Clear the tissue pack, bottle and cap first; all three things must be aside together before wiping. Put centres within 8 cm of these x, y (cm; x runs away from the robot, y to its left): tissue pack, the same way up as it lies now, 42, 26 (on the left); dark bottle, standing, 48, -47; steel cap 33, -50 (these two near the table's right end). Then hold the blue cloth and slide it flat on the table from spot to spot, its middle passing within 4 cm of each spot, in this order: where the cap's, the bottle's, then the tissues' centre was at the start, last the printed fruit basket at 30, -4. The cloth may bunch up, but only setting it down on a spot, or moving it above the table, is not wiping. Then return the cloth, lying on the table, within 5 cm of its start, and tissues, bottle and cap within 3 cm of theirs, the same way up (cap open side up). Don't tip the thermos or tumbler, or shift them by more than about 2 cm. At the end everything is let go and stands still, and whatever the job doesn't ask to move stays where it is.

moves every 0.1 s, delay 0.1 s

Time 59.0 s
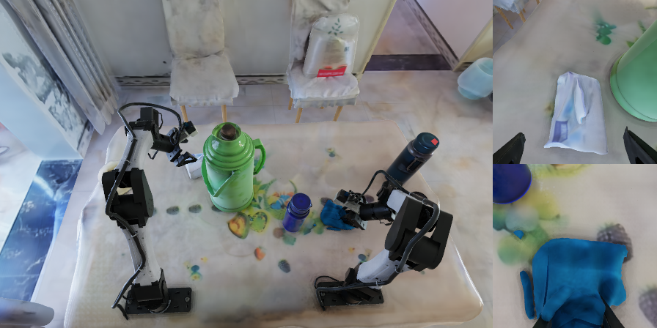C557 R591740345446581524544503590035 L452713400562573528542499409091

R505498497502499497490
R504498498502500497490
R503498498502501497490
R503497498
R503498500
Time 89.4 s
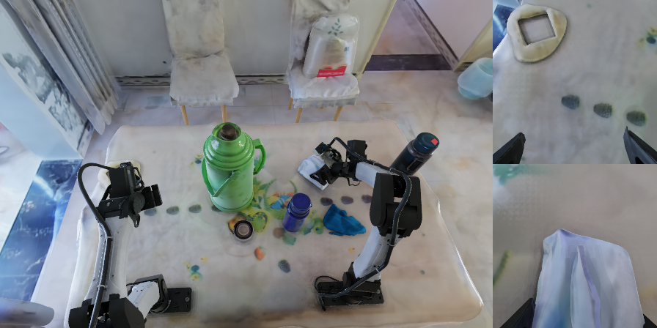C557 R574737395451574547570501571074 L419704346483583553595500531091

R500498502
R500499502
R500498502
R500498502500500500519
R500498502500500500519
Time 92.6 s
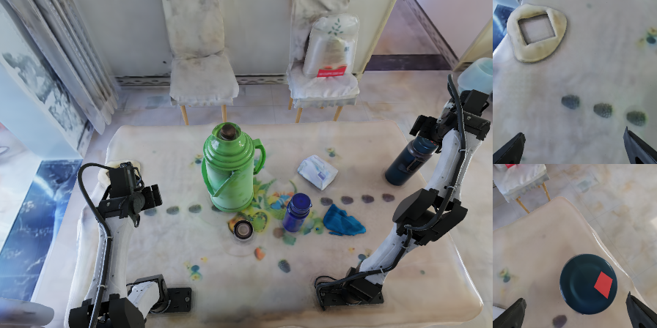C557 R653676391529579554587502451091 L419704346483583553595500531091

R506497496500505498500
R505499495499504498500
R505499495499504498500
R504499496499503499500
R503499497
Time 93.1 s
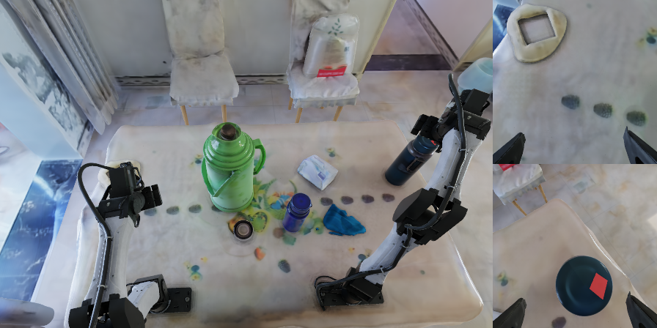C557 R654676391532578553586500448091 L419704346483583553595500531091

R501499498
R501499498
hold
hold
hold
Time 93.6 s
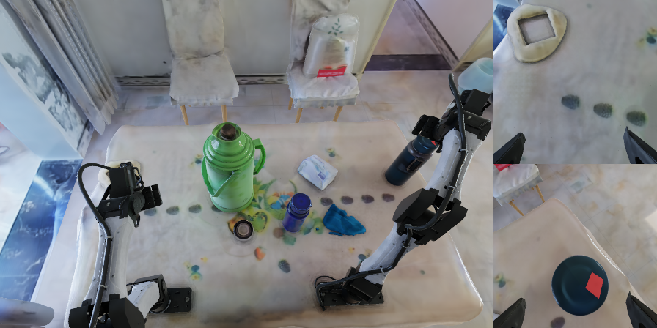C557 R654676390533579552585500447091 L419704346483583553595500531091

hold
hold
R499498500
R499498501
R499498501
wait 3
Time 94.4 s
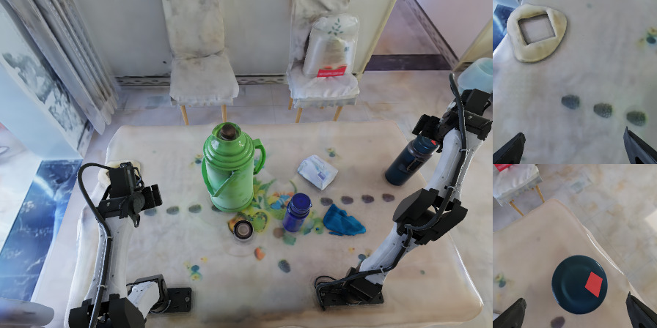C557 R654676390533578553585500447091 L419704346483583553595500531091

hold
R503509502
R506516503
R507530505
R505541503
R502537502
R500529500
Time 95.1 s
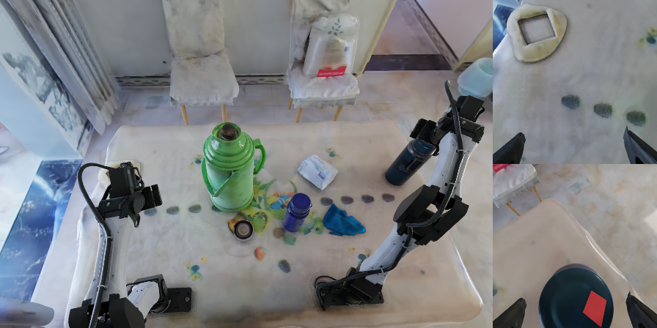C557 R657687393533579552584500446091 L419704346483583553595500531091

R499514498
R498507496
R498501496
R498499496
R498499496
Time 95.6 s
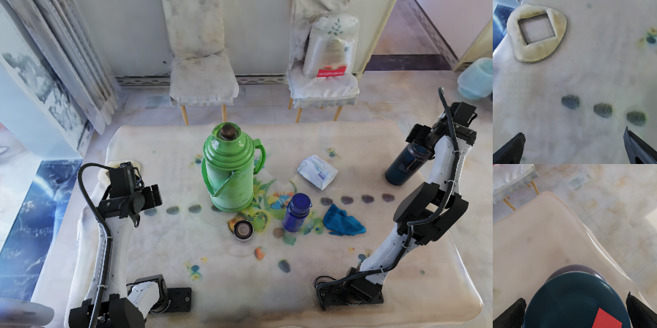C557 R658691393533579552584500446091 L419704346483583553595500531091

R498498496
R498497497
R499496498
R499497499
hold
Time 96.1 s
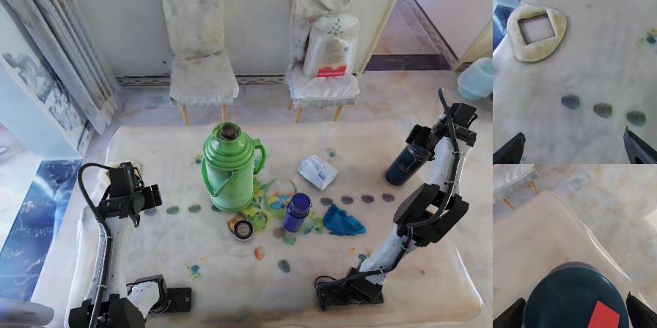C557 R657690392533579552585500447091 L419704346483583553595500531091

hold
hold
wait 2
R500501500500500500460
R500501500500500500460
R500501500500500500475
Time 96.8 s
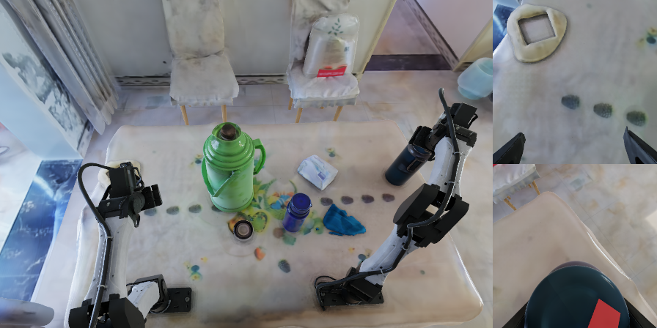C557 R657690392533579552585500447072 L419704346483583553595500531091

R500501500500501500475
R500501500500501500475
R500487499
R499473498
R496457491
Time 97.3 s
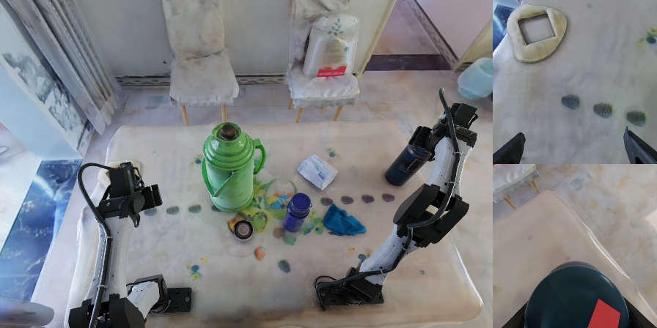C557 R655690390531582549585500447072 L419704346483583553595500531091

R497444490505501497490
R492445477508502495490
R485452460508503495490
R480464451507504496490
R480471452507504496490
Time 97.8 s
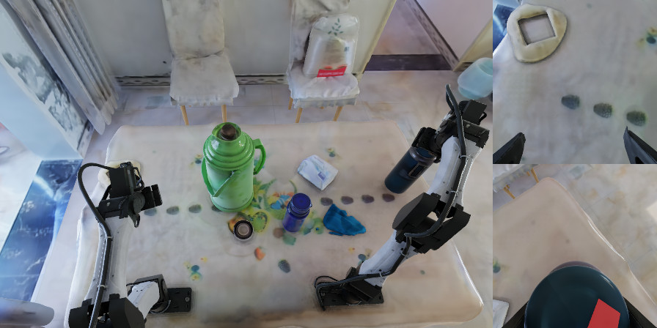C557 R648680375531582548584500446072 L419704346483583553595500531091

R485477463507504496490
R489482471506503497490
R487485465505504497490
R483484454505505497490
R481490451506505496490
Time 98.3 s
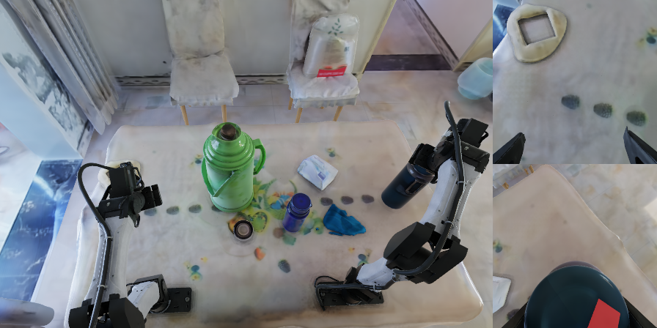C557 R640680360532582547583500444072 L419704346483583553595500531091

R483497454506505496490
R490512471505504497490
R497523485504503497490
R502522496503502498490
R502517499502502499490
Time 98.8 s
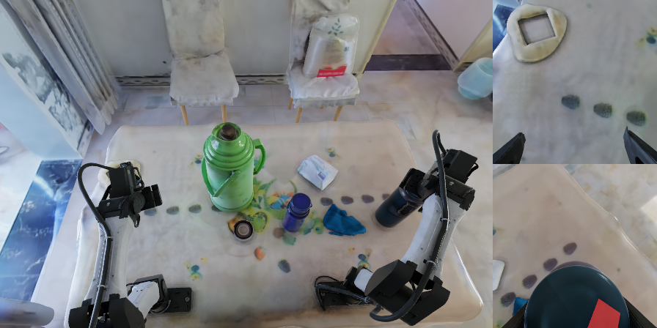C557 R634689347535581548581500442072 L419704346483583553595500531091

R503502502503502498490
R503497502503501498490
R503497502
R503497502
R503497502
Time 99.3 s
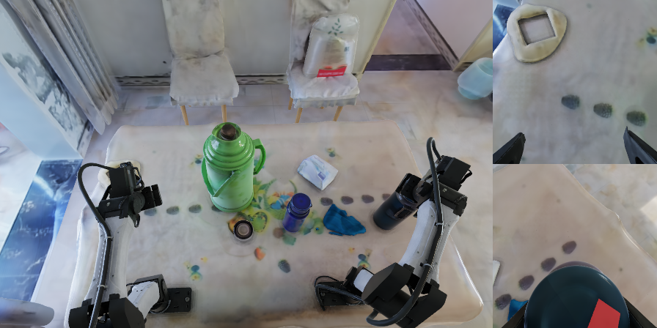C557 R634690347536579550581500442072 L419704346483583553595500531091

R503497503
R503497503
R503497502
R503497502
R503497502
R502497502
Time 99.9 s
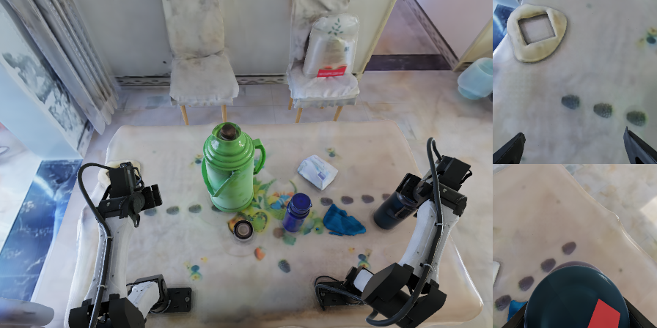C557 R634690347536579550581500441072 L419704346483583553595500531091

R502497501
R501497501
R501497501
R501497501
R501497501
R501497501
R501497501
R501497501
R501497501
R501497501
R500497501
R500497500
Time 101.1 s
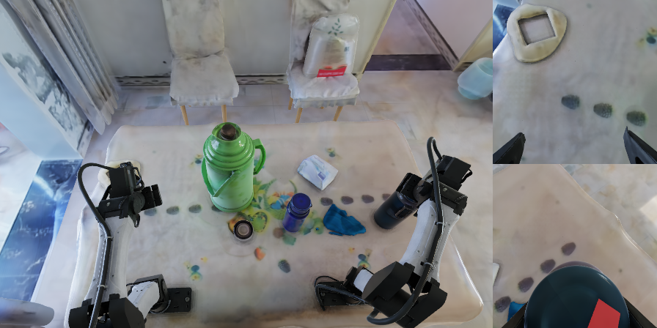C557 R635690347537579550581500441072 L419704346483583553595500531091

R500497500
R499498500
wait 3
R499499500500500500521
R499499500500500500521
R499500500500500500516
R497511496497500502500
R497515496496500503500
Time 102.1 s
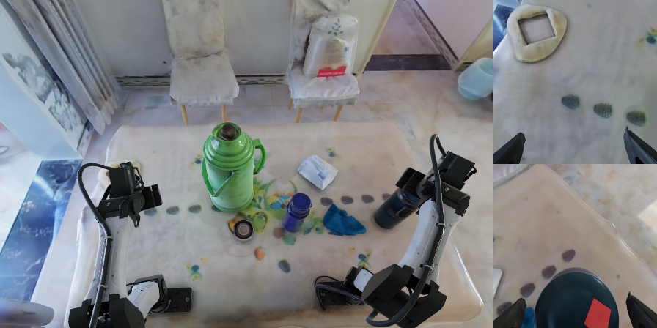C557 R635686348539575553581500441091 L419704346483583553595500531091

R497515496496500503500
R495502493496500503500
R493488491496500503500
R493464490
R495442493503500498500
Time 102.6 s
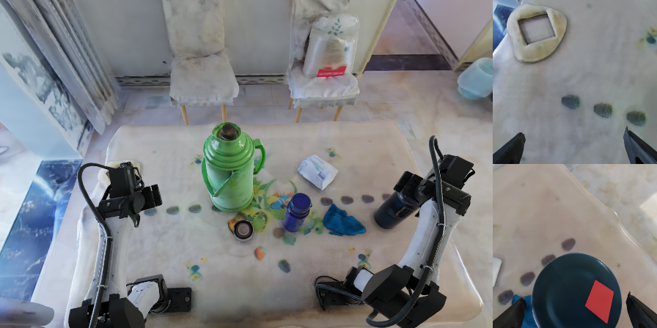C557 R632684344535580548580500441091 L419704346483583553595500531091

R496446495504500498500
R498457497503500498500
R500478500
R502490503
R502497503
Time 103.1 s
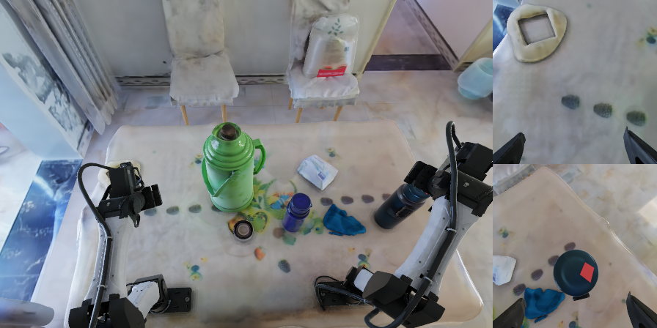C557 R631669342537578550580500441091 L419704346483583553595500531091

R502498503
R501497502
R501497502
R501498502
hold
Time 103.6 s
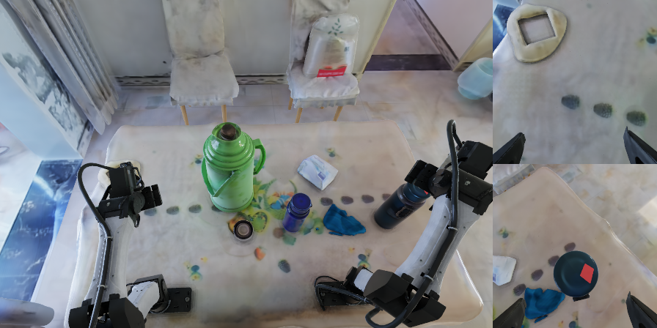C557 R631668342537578550580500441091 L419704346483583553595500531091

hold
hold
hold
hold
hold
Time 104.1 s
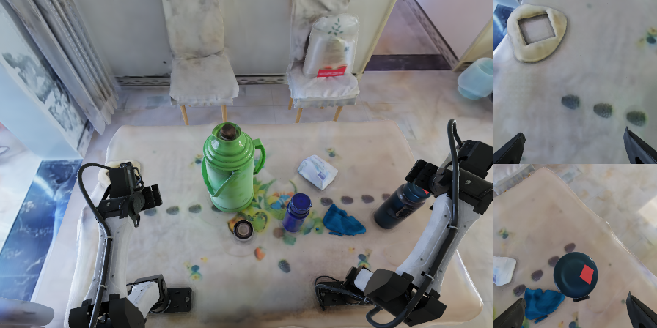C557 R631668342537578550580500441091 L419704346483583553595500531091

hold
hold
hold
hold
hold
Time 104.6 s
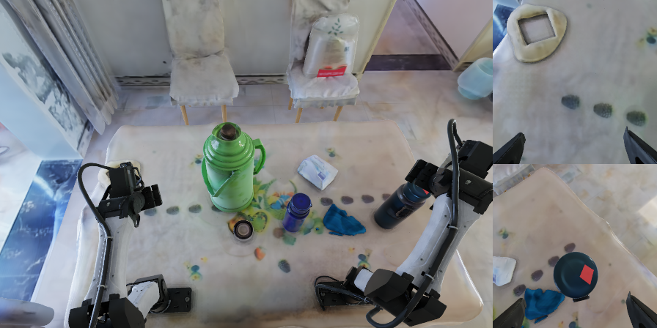C557 R631668342537578550580500440091 L419704346483583553595500531091

hold
hold
hold
hold
hold
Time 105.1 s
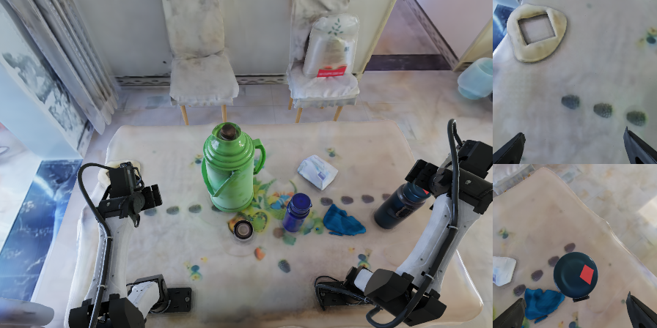C557 R631668342537578550580500440091 L419704346483583553595500531091

done
